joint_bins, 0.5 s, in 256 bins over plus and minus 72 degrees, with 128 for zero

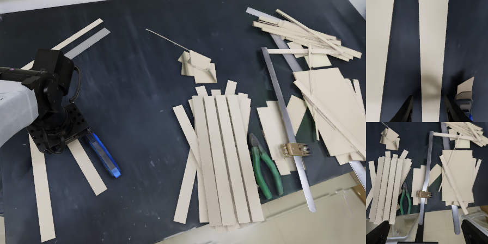R joints -12 76 98 -84 -6 -12, 273 -346 304, 46 1 -89, 2 -100 0, 95. L joints -15 121 88 -52 -3 -39, 403 210 19, 9 4 -99, 41 -91 0, 43. Camera 138 59 599, 41 -19 -89, -20 -97 11

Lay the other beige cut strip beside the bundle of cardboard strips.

128 128 128 128 128 128 255 128 130 129 127 128 128 118
